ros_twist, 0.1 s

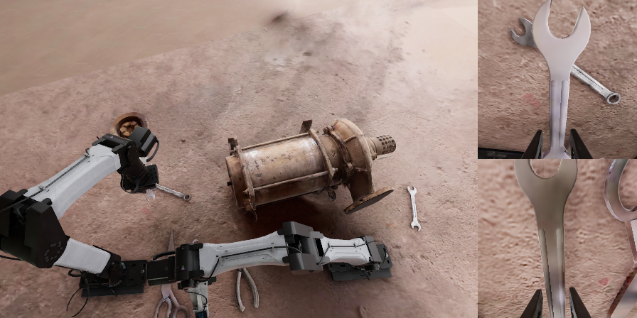R -27 115 39, -1 5 -100, -14 99 5, 28. L 241 275 102, -1 0 -100, 20 -98 0, 29. Camera -109 -7 864, 50 -2 -86, -6 -100 -1

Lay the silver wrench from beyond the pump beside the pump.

right_twist: {linear: {x: 0.000, y: -0.003, z: -0.030}, angular: {x: 0.00, y: 0.00, z: 0.00}}
right_gripper: {position: 0.000}
left_twist: {linear: {x: 0.000, y: 0.000, z: 0.000}, angular: {x: 0.00, y: 0.00, z: 0.00}}
left_gripper: {position: 0.000}
